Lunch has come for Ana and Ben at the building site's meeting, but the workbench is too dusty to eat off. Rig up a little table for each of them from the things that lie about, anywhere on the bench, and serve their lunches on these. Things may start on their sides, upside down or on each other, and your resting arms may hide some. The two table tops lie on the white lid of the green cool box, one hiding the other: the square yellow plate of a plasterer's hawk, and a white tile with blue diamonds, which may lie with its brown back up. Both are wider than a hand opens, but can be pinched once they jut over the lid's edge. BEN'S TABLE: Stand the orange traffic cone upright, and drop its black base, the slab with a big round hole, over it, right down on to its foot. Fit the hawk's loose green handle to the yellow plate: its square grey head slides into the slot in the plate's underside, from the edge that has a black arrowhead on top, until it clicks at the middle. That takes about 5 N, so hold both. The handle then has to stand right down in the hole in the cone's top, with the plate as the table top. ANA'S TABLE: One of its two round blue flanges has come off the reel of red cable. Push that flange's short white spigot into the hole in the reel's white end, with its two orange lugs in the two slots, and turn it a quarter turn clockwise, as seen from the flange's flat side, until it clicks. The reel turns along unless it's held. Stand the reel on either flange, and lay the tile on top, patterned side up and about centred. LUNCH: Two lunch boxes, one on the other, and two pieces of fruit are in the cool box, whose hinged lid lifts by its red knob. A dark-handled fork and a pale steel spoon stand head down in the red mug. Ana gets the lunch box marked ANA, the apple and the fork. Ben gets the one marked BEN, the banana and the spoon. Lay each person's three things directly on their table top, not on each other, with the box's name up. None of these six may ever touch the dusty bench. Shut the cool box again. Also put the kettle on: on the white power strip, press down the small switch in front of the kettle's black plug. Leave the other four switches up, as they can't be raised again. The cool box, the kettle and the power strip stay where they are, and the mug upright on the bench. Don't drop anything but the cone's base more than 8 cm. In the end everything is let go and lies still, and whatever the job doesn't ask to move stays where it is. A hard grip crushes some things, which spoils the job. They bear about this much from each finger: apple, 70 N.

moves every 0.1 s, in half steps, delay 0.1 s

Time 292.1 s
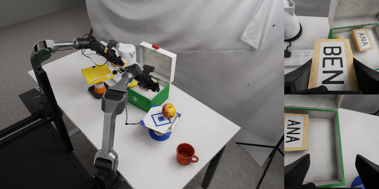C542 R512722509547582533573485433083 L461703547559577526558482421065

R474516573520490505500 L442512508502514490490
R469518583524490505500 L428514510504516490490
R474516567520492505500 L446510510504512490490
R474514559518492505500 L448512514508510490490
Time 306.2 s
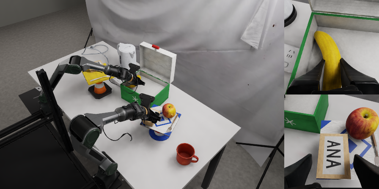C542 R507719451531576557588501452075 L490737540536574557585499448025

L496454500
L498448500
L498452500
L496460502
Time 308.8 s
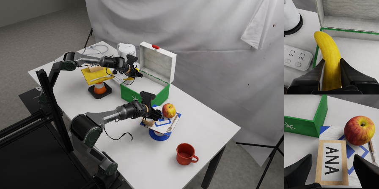C542 R510715456534572560588498452075 L485720541537577552584497445025

R534470565514502486500 L450468498492520496490
R538466573516502484500 L442466496490522496490
R530474557512500488500 L458474497492518496490
R526474559514500488500 L456478497494518496490
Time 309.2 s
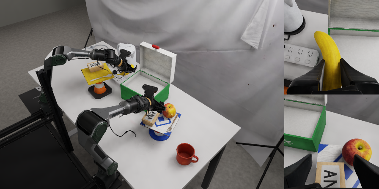C542 R516710466540565565587495451075 L476713541543578545578492438025

R526472567516500488500 L446482494496518496490
R528464577518500485500 L434484496498520496490
R522472561514500488500 L452486497498516494490
R520472561514502488488 L450492496500516494490
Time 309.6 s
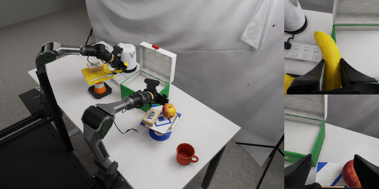C542 R520704476544556570587493451075 L465709542548579539573490432025

R520470569516502486488 L444496496502518496490
R522464579520502487494 L432498496504520498490
R516474561514502488500 L450498496504516498490
R514472562516502488500 L450504494506514498490
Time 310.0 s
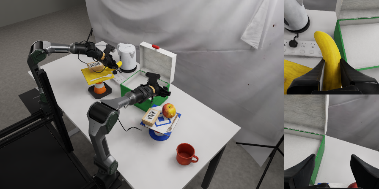C542 R524699486548547574586491450064 L455707541551578536566490426025

R512470570518502487500 L444510494506516498490
R512464580522502485500 L432516496508518498490
R508474562516502488500 L450512496506514498490
R506474562518502489500 L452516495508512500490
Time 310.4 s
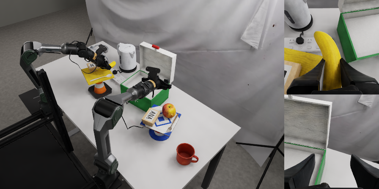C542 R526694497551535578585490448064 L444708541554577535560494420025

R504470570520504487500 L448522494510512500490
R502464582524504485500 L438528494510514502490
R500474562518502489500 L454522495508512502490
R496476562520504489500 L474524495506510500490
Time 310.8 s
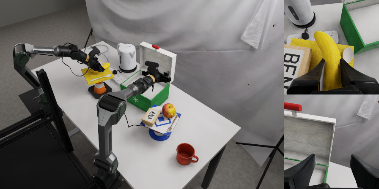C542 R526689509554523581584490446064 L434712541554577535555500416025

R492474568522504487500 L486528496504506498490
R488468580528504485500 L488536498
R488478558520502489500 L494526498
R482480555522504491500 L500522498
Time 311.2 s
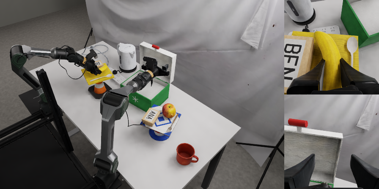C542 R525685520556509582582490444064 L430716540554577535553501415025

R476478563526504489500 L506522500
R474476565530506487500 L506522500
R466482561530506489500 L506518500
R464488553528506491500 L506514500
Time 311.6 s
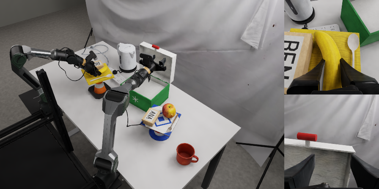C542 R522681530558493581581492441064 L431718540555576535552501415025

R467490543526506493500 L504512500
R471492535522504493500 L504512500
R481496521514504496500 L504512500
R484500516512504496500 L504512500
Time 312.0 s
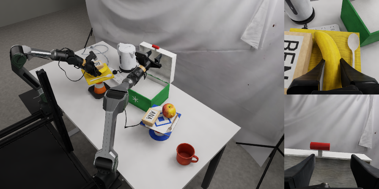C542 R518679537559481578579496439064 L431718540556576535552501415025

R484502514512504498500 L504510500
R482502513512502498500 L502506500
R480506513510502498500 L500506500
R480504513510502498500 L500504498
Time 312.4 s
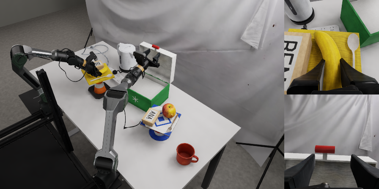C542 R516678539560476576578498438064 L431718540556575535553500415025

R480504513510502498500 L498504498
R482504511508502498500 L498504500
R488506508 L498504500
R492506504 L498504498
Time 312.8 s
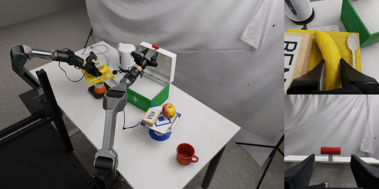C542 R513678541560472575578500438064 L431718540556575535553500415025

R496506502
R496508502
R496508502
R496508502
R496506502
